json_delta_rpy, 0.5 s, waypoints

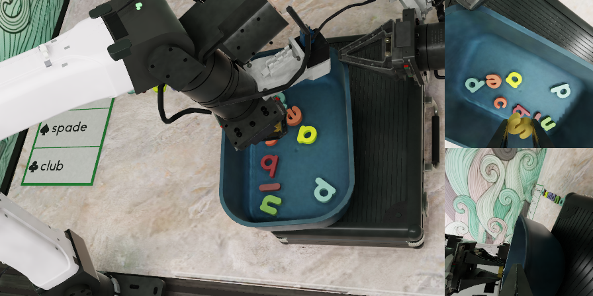R 320 -48 132, -1 100 -4, 24 -3 -97, 0. L 213 31 152, 14 -17 -98, -82 -57 -2, 24. Camera -121 -205 779, 40 40 -83, 17 -92 -36

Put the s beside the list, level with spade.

{"right": {"position": {"x": 0.0, "y": -0.1, "z": 0.0}, "rotation": {"roll": 0.0, "pitch": -0.1, "yaw": 0.0}}, "left": {"position": {"x": 37.0, "y": 161.3, "z": 10.7}, "rotation": {"roll": 1.7, "pitch": 0.9, "yaw": -1.7}, "grip": 0.21}}
